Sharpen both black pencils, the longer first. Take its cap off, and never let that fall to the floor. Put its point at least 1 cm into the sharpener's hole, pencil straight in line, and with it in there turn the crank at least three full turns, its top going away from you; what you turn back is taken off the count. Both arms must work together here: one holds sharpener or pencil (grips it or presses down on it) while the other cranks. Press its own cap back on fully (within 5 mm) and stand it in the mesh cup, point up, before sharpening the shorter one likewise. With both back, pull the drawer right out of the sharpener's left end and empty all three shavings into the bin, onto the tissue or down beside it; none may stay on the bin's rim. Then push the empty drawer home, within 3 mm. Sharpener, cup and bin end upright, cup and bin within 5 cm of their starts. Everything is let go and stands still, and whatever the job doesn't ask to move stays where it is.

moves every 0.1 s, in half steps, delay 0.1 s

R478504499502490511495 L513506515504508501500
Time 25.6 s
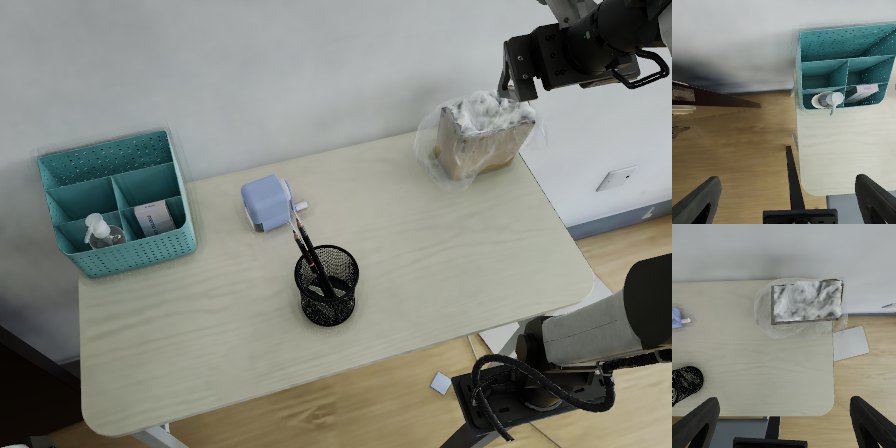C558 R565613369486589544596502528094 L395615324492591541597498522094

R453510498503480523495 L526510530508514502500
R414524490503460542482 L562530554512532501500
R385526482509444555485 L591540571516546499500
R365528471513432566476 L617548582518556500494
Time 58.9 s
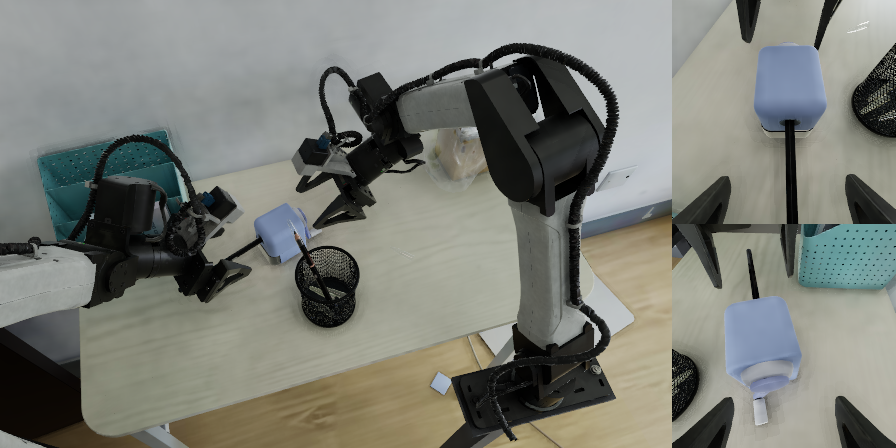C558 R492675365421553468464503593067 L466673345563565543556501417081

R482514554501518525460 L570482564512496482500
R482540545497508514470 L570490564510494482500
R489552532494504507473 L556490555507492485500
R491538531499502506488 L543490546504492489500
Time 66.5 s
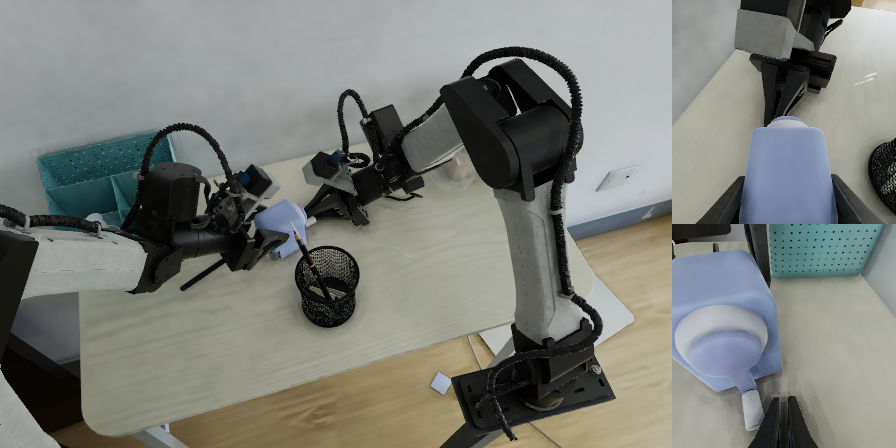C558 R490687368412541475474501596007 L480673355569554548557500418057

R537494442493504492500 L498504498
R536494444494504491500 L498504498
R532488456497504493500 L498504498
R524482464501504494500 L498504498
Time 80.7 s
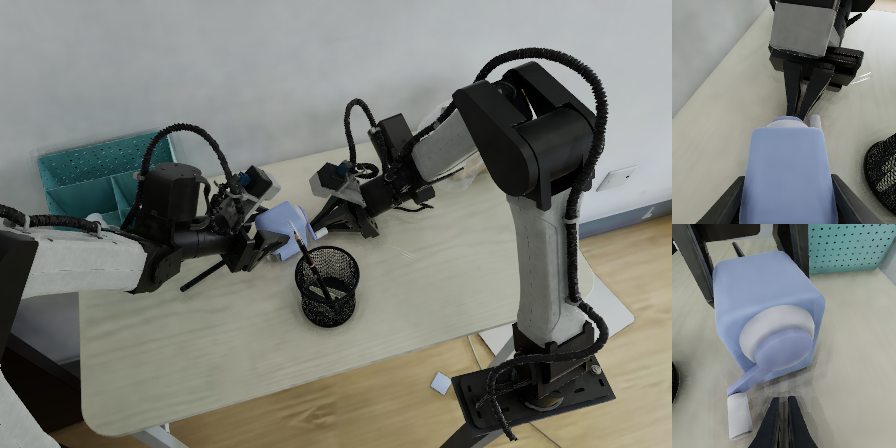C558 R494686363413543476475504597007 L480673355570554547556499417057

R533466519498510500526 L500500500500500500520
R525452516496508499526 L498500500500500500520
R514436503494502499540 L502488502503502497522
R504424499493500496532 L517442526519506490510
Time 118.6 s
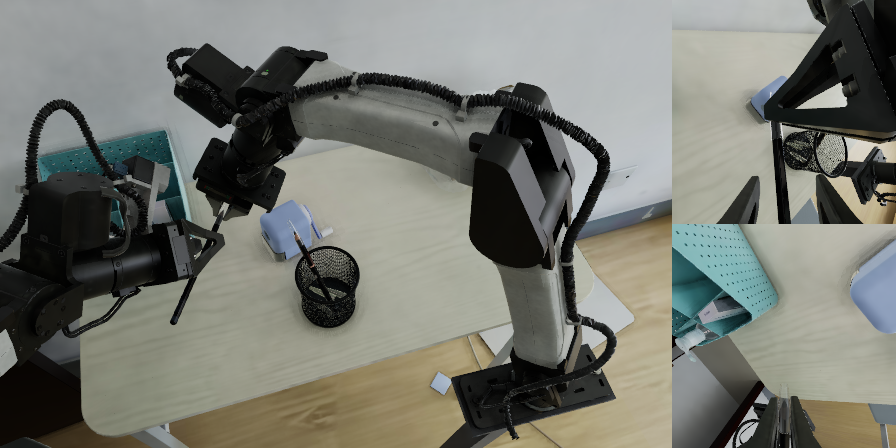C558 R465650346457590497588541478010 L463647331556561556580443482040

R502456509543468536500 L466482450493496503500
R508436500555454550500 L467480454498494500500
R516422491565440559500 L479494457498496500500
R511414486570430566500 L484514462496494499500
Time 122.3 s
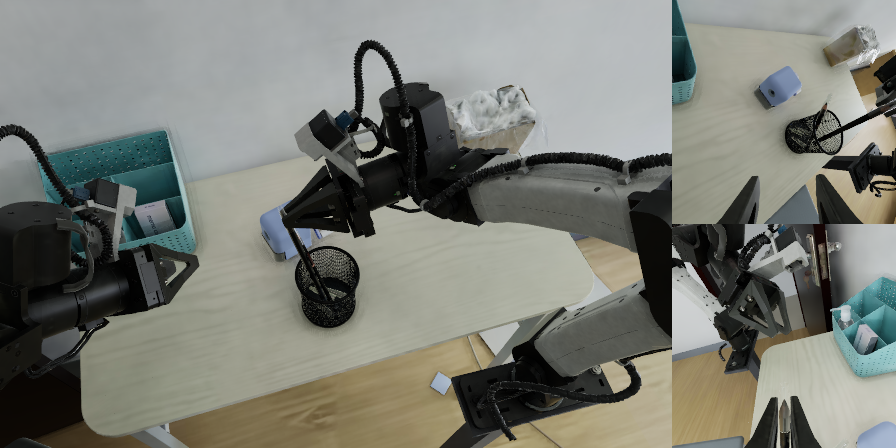C558 R487637334407519469475529593010 L457643322554560560581443485040

R494550509
R494544507495502497500
R495534505495500495500
R494522507495500495500
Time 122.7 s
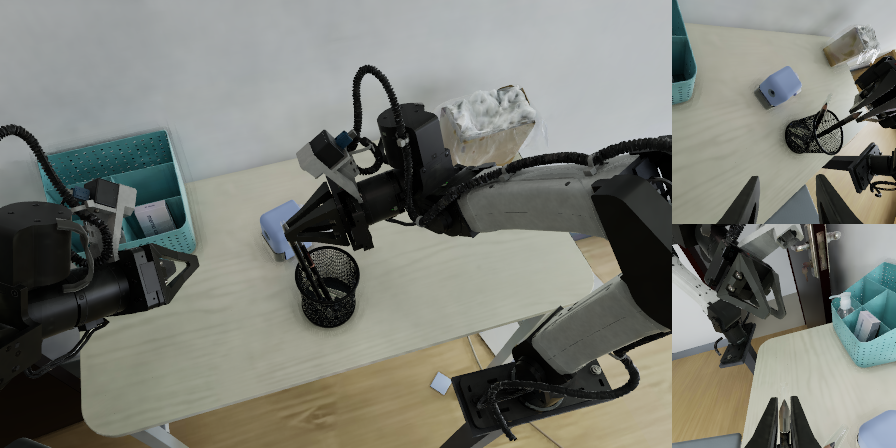C558 R487644334407519469476529593010 L457643322554560560581443485040

R494518507495502497516
R495516505495502497516
R495518505495500497511
R497520505493500494500
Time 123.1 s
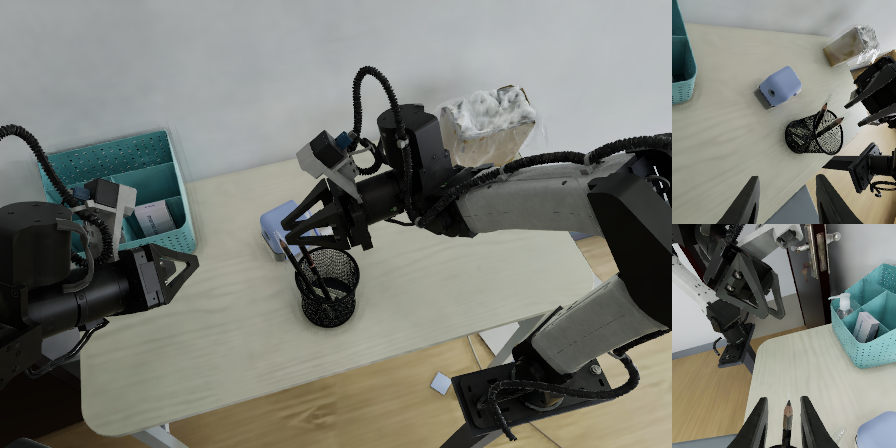C558 R487644335407519470475528593024 L457643322554560560581443485040

R497518503493500494500
R498508502
R508502500495500497500
R517502497491498494500
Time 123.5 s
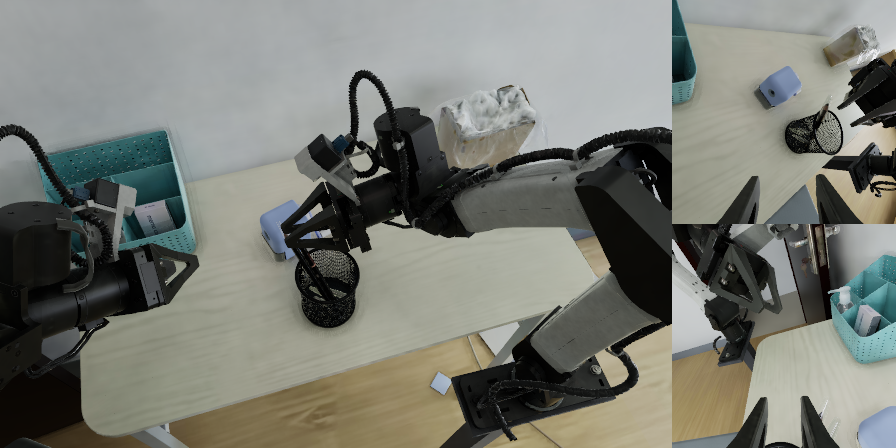C558 R487646335407520469476530592024 L457643322554560560581443485040

R537498498485496493500
R550492494481494492500
R554490497471488492500
R549488498461482492500
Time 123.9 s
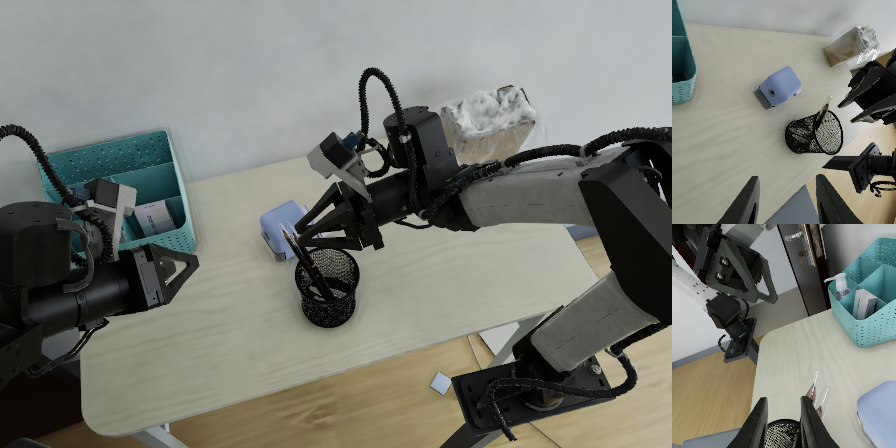C558 R492648337408521468478540589024 L457643322554560560581443485040

R532502513453478492500
R521526519443476490500
R510540522460478494500
R503534523485480503500
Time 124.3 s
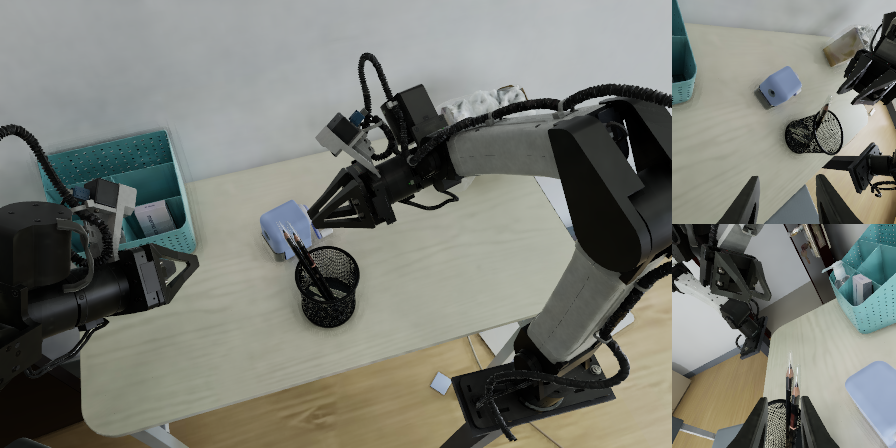C558 R495651344411519458474556579024 L457643322554560560581443485040

R503508507496486509500
R506490489498492510500
R509478477494496507500
R508478483493498505500
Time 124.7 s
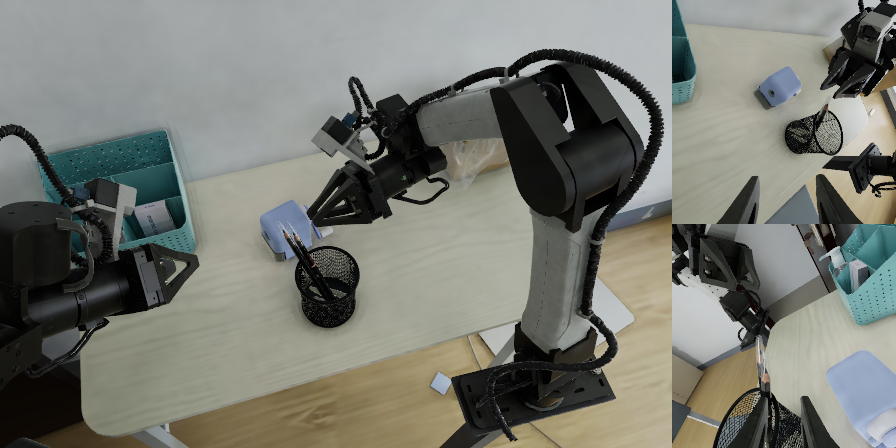C558 R494656348414517452469556577024 L457643322554559560580443485040

R505480485491498502500
R505480487489498502500
R504482489490498500500
R503484495492500498500
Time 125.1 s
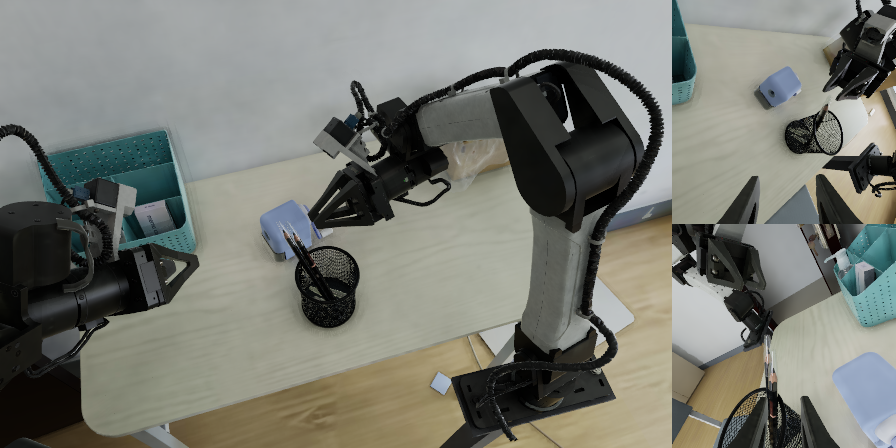C558 R495655346414515451467556576024 L457643322554559560580443485040

R500490498
R500494498
R500496500
R500496500
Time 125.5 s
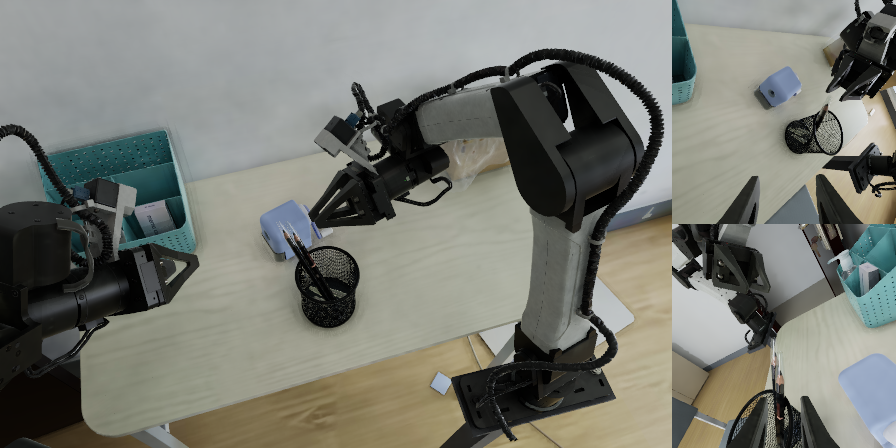C558 R495654346414514451467558575024 L457643322554559560580443485040

R500496500
hold
hold
hold
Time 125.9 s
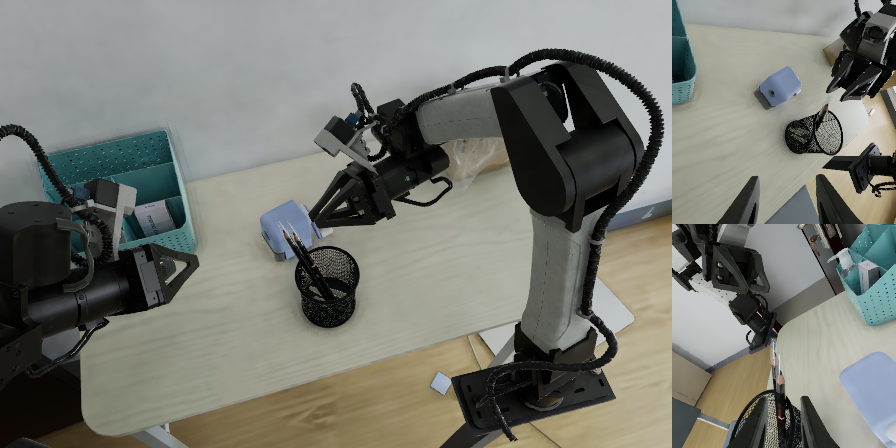C558 R495654346414514451468559574024 L457643322554559560580443485040

hold
hold
hold
hold
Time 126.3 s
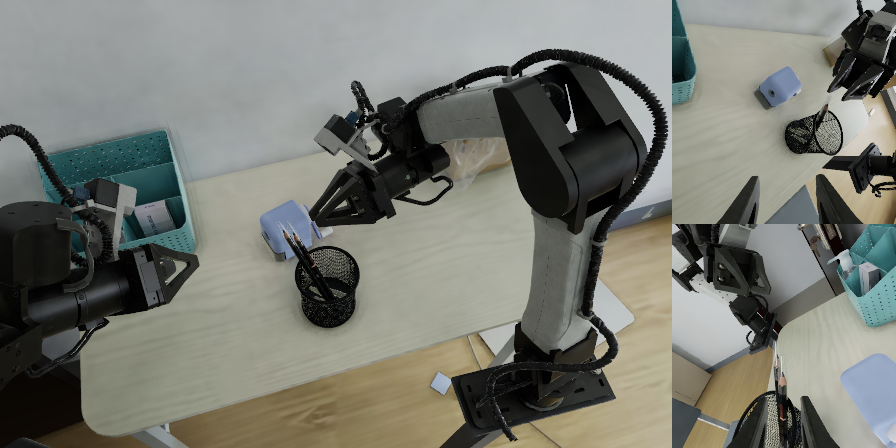C558 R495653346414514451468559574024 L457643322554559560580443485040

hold
R497502493498496500500
R495502487493492496500
R483504484498484500500
R470514486503480503500
R464528478503482503500
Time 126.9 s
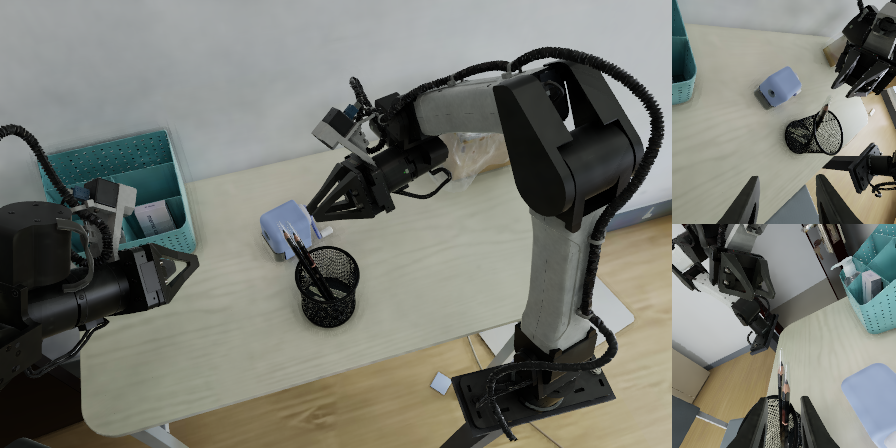C558 R494651346415514449464556575024 L457643322554559560580443485040

R463532474503486503500
R475526474497492497500
R483526476490498492500
R492522482488500491500
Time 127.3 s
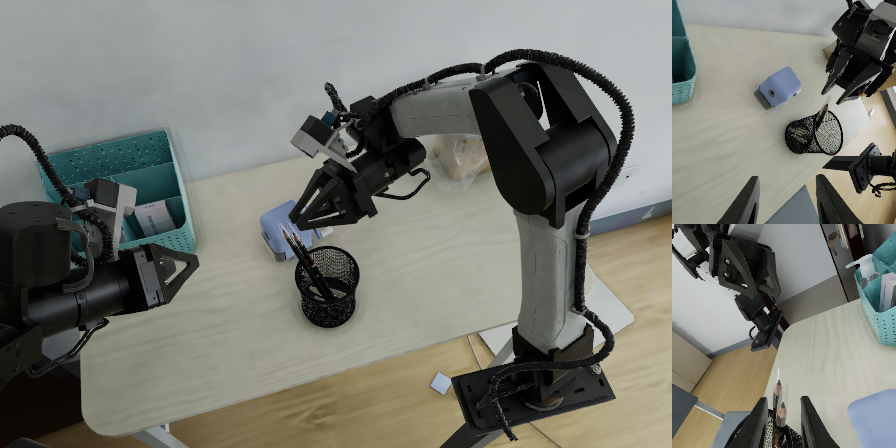C558 R489653343419514443458554573024 L457643322554559560580443485040

R496512489493500494500
R495506497
R497506495
R497506495
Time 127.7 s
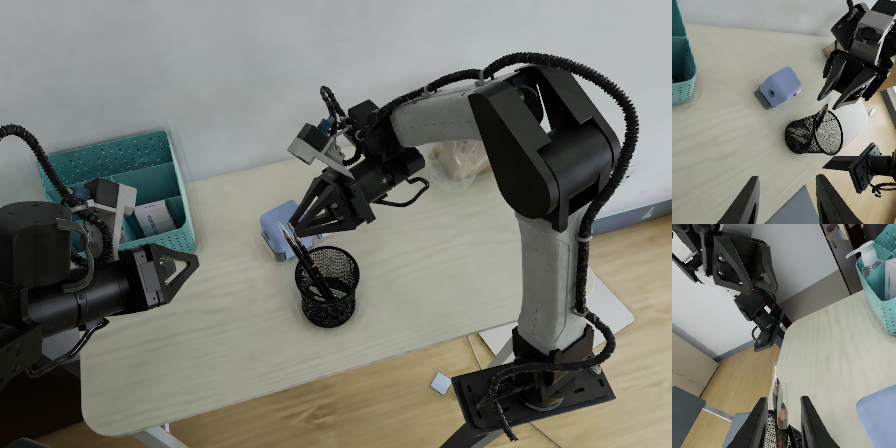C558 R488654342419514443461558571024 L457643322554559560580443485040

R497506493
R497506493
R499506494
R501504496
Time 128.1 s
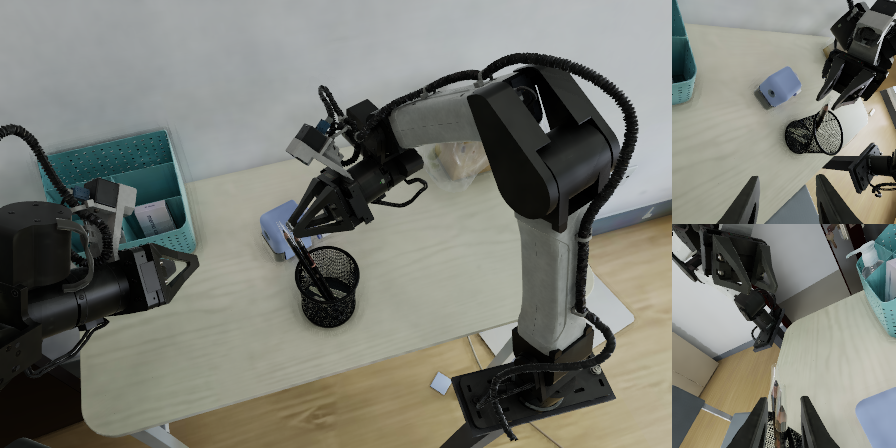C558 R488654342419514443460558571024 L457643322554559560580443485040

R502502498
hold
hold
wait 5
R500502498500500500500
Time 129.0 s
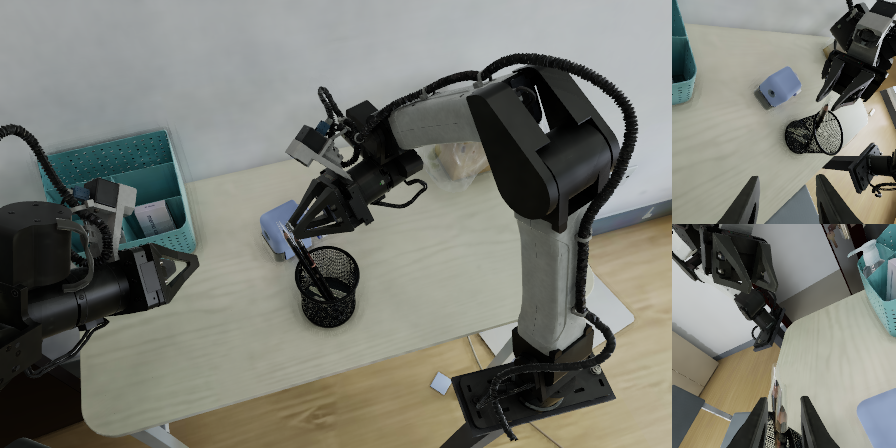C558 R488655341419514443460557571024 L457643322554559560580443485040

R499502496502500500500
R499502494500500500500
R497498493
R494496499
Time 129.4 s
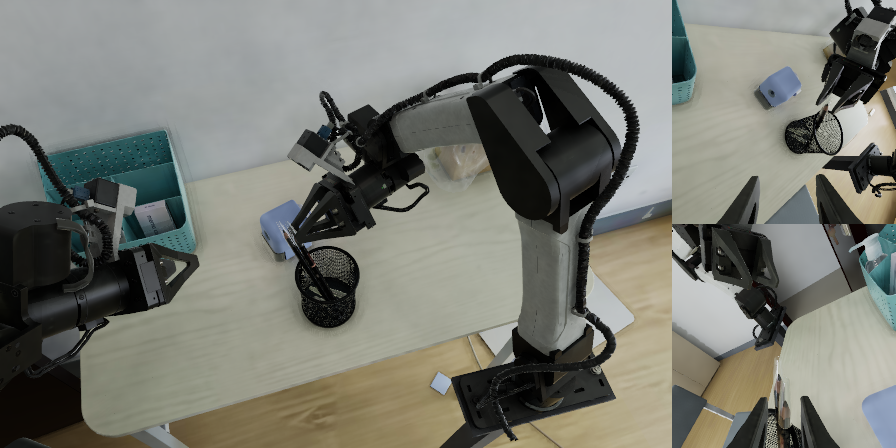C558 R489656340419514443460559570024 L457643322554559560580443485040

R494496501
R493496505
R495496505
R495496503
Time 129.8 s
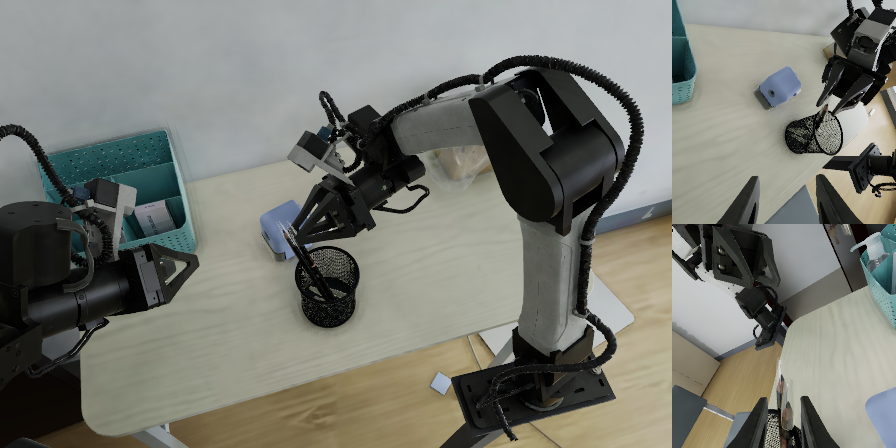C558 R489656340419514443460559571024 L457643322554559560580443485040

R495496503
R495496503
R495496503
hold
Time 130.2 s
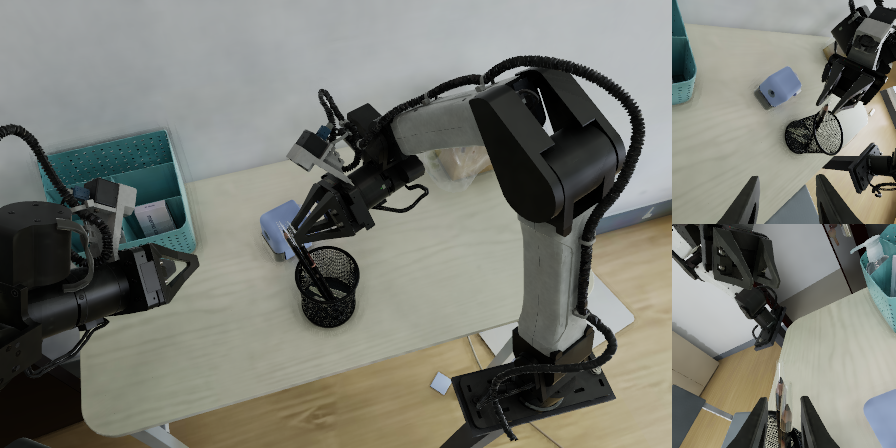C558 R488655340419514443460558571024 L457643322554559560580443485040

hold
hold
hold
R500498500498500500482
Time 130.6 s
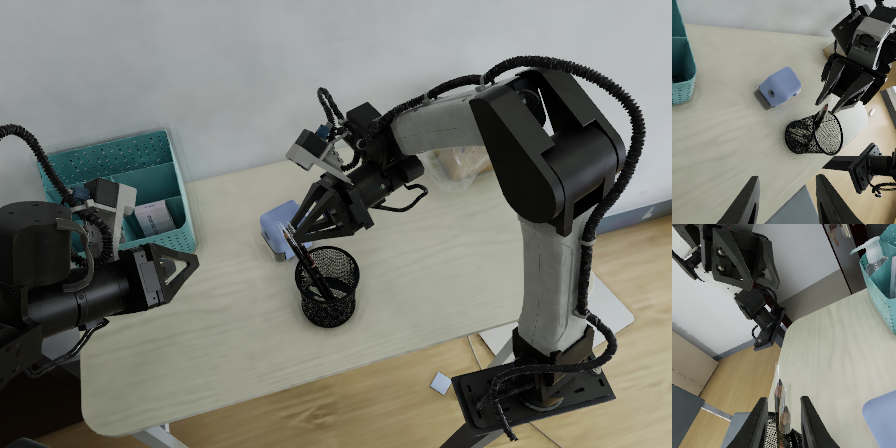C558 R488655340419514443460558571024 L457643322554559560580443485040

R500498500500500500482
R500498500500500500492
hold
hold
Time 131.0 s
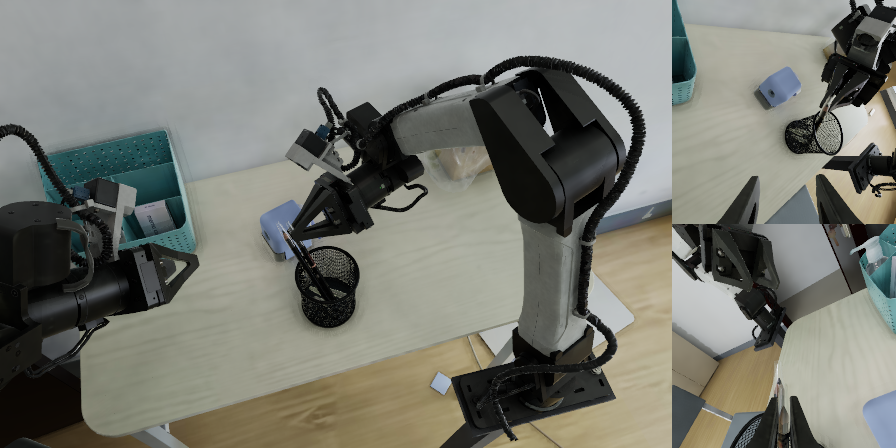C558 R488655340419514443460558571009 L457643322554559560580443485040

hold
R498492502498500500500
R497486503
R490466508497500497500
R485446513495500497500
R482418517495500497500
R482400517491500494500
R485388515491500494500
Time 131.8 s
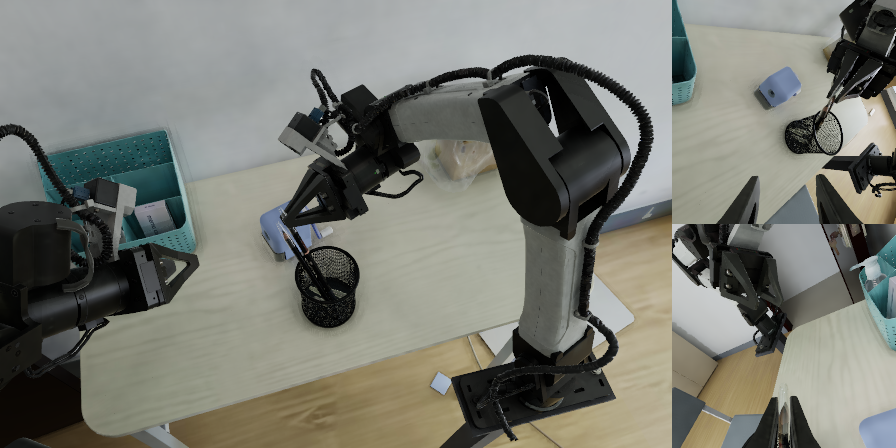C558 R485647343419514443459556572009 L457643322554559560580443485040

R485382511491500494500
R487390514497502495500
R486400516504504499500
R483428521502520488500
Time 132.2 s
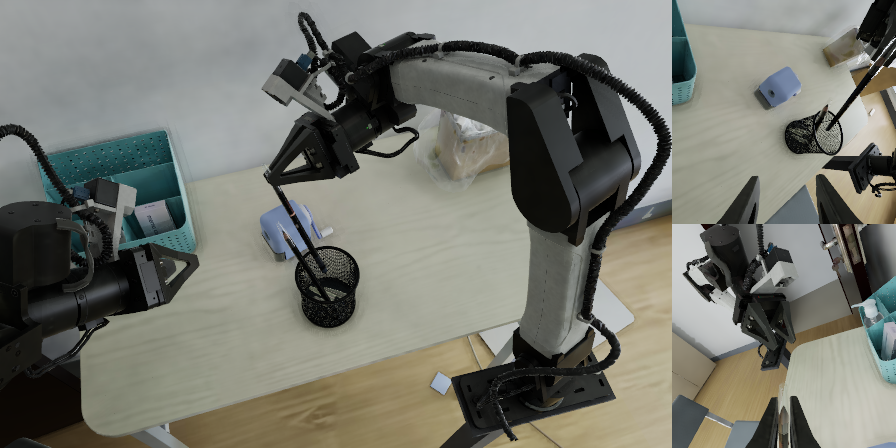C558 R482629346419514443458553574009 L457643322554559560580443485040

R480452526497536477500
R478490528481558457500
R473520539465574443500
R467552548455586433500
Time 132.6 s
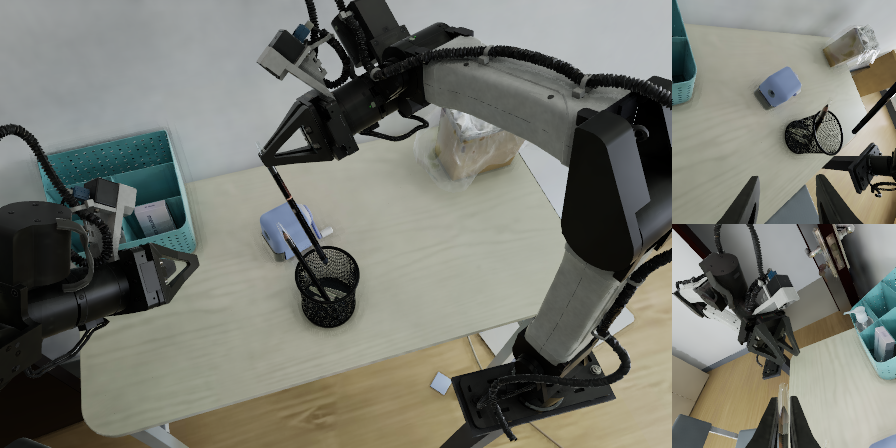C558 R481621345414523455476560576009 L457643322554559560580443485040

R464570554451592430500
R459586557456596429500
R459596557460596430500
R464598556464596429500
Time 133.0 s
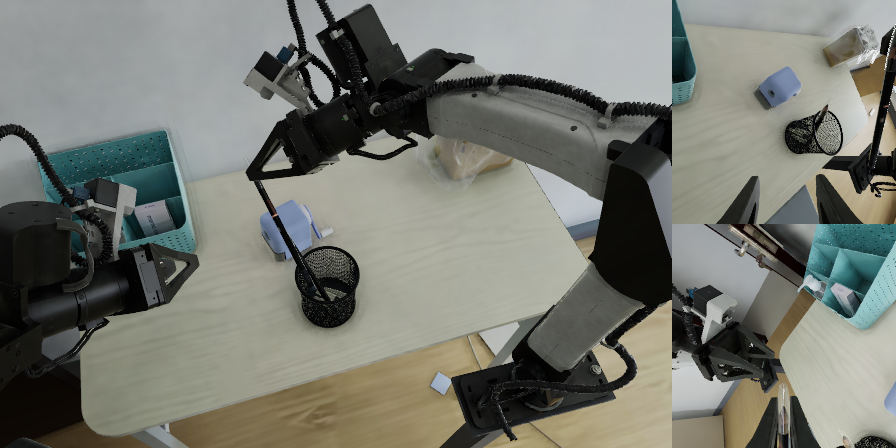C558 R476630346415547478526576560009 L457643322554559560580443485040

R468602555464594427500
R476594554465594425500
R490584547465592423500
R498568540468588428500
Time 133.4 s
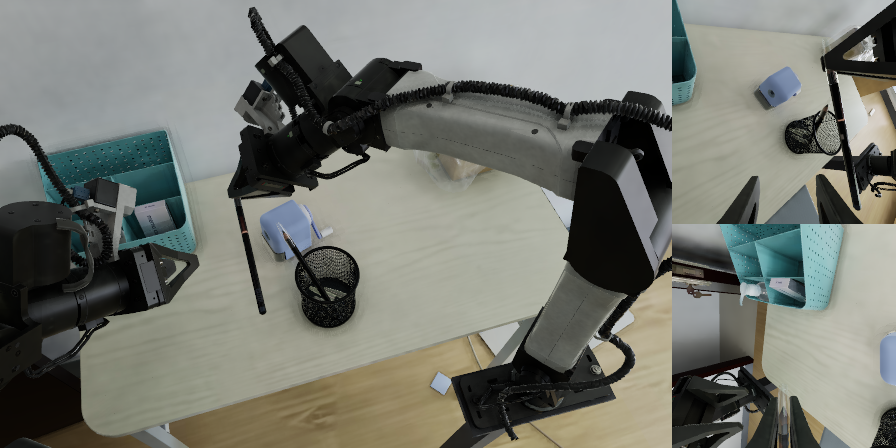C558 R469641347430572496568568529009 L457643322554559560580443485040

R501556535469584432500
R497546534476570448500
R495542532482556461500
R505540526491538474500
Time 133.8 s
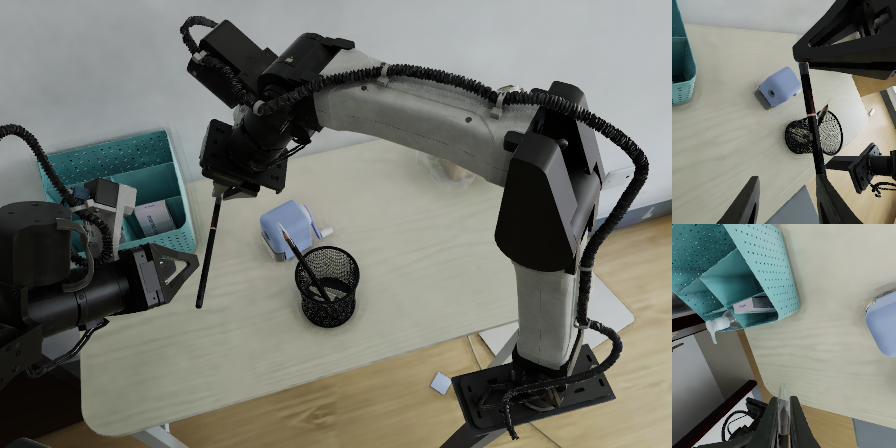C558 R464643349450586503586550495009 L457643322554559560580443485040

R507536524496526481500
R508530522501516486500
R503526523502512488500
R501526525504510489500
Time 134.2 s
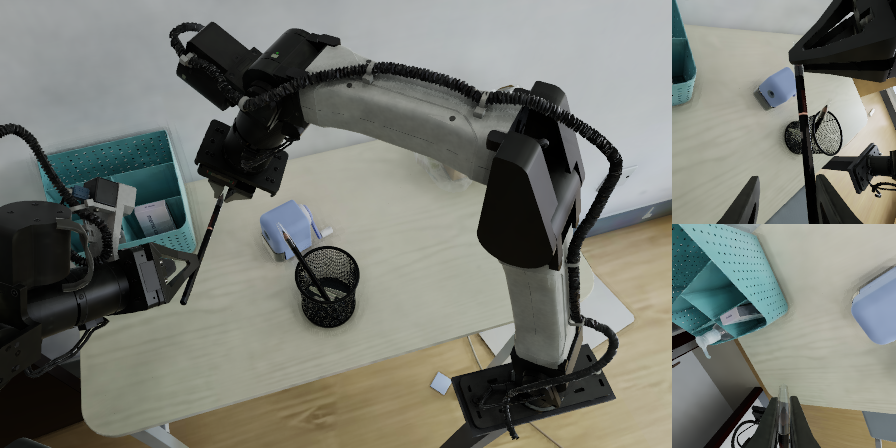C558 R465645349455589503588545484009 L457643322554559560580443484040

R499526524506508489500
R500524520506506491500
R501518513504504493500
R500508508
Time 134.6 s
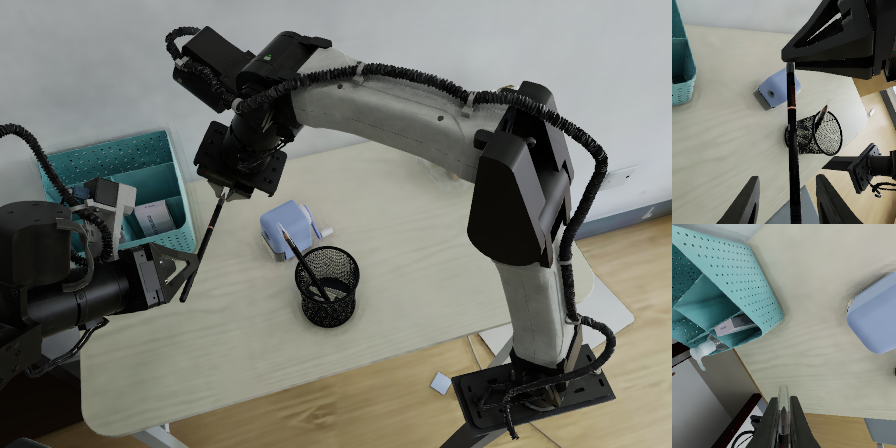C558 R465647351459591506589542482009 L457643322554559560580443484040

hold
hold
hold
hold
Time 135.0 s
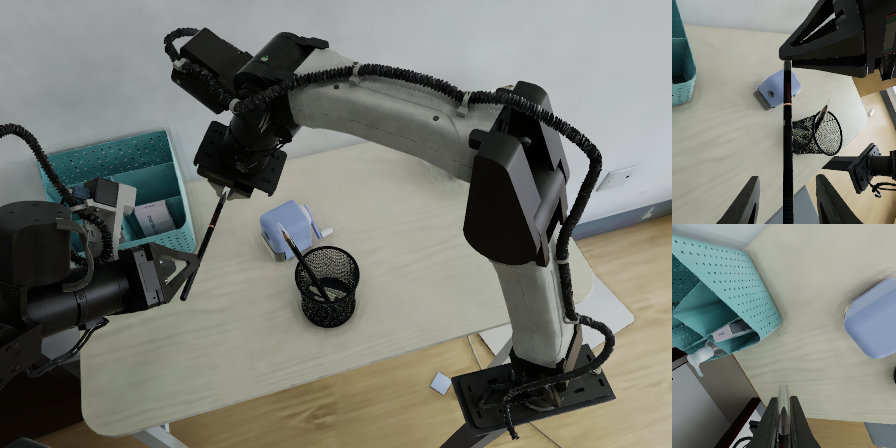C558 R465648352460591507589541482009 L457643322554559560580443484040

hold
L506502511502500500500
L512502521506500499500
L521510535506500499500
L527518545506500499500
L525530538502498500500
L519532527498498500500
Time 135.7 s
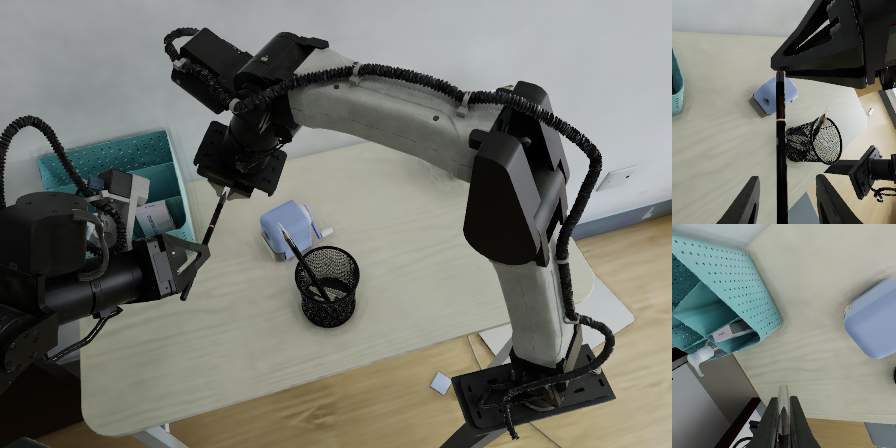C558 R465648352460591507589541482009 L461644327555559560580443482040

L507520514
L501516506
L498518500496494499500
L498520498496494499500
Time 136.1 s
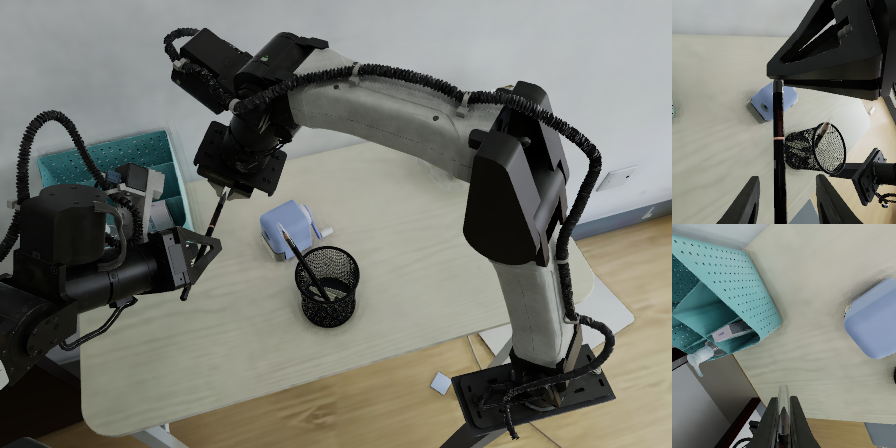C558 R465648352460591507589541482009 L463645329555558560580443481040

L497520497496494501461
L497520497496496501461
L497514497496498501483
L500506498498500500495
